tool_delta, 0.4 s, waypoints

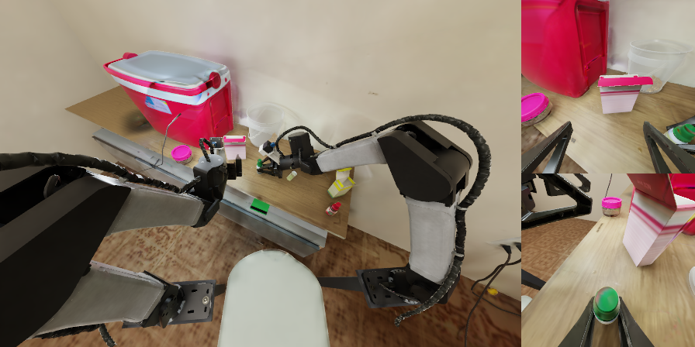R 11 478 377, -89 43 13, 14 0 99, 28. L -122 403 361, -1 27 96, 100 2 1, 93. Camera 511, 2 81 58, 100 -3 0

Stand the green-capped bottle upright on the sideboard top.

R498496503502503499498 L500500500500500500499
